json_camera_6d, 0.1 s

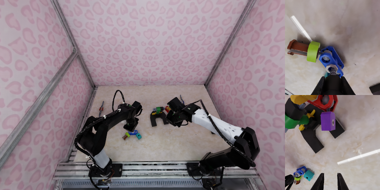R 183 179 810, -21 40 89, 81 58 -7, 20. L -72 245 855, 4 67 75, 46 -67 58, 25. Camera 872, -1 -66 -75
{"right": {"position": [0.183, 0.179, 0.810], "rotation": [0.545, -0.709, 0.448, 0.812, 0.579, -0.071], "gripper": 0.020}, "left": {"position": [-0.072, 0.245, 0.855], "rotation": [-0.887, -0.322, 0.330, 0.460, -0.673, 0.579], "gripper": 0.025}}

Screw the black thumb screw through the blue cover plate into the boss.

{"right": {"position": [0.183, 0.179, 0.810], "rotation": [0.544, -0.710, 0.448, 0.813, 0.578, -0.071], "gripper": 0.019}, "left": {"position": [-0.072, 0.253, 0.864], "rotation": [-0.887, -0.324, 0.330, 0.461, -0.673, 0.579], "gripper": 0.000}}
